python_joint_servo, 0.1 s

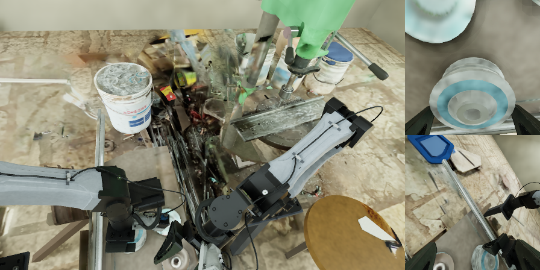R joints 110 69 39 -1 -1 -45, -129 -46 180, -30 80 -52, 54 59 61, 91. L joints -87 112 77 -56 0 15, 21 49 43, 0 0 -100, -98 20 0, 92. Camera -229 -3 739, 59 -27 -76, -28 -95 13
right.servo_j([1.915, 1.208, 0.686, -0.019, -0.010, -0.790])
right.gripper.move(0.091)
left.servo_j([-1.510, 1.948, 1.346, -0.977, 0.005, 0.267])
left.gripper.move(0.092)

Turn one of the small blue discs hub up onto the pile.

right.gripper.move(0.092)
left.servo_j([-1.498, 1.882, 1.398, -1.046, 0.004, 0.268])
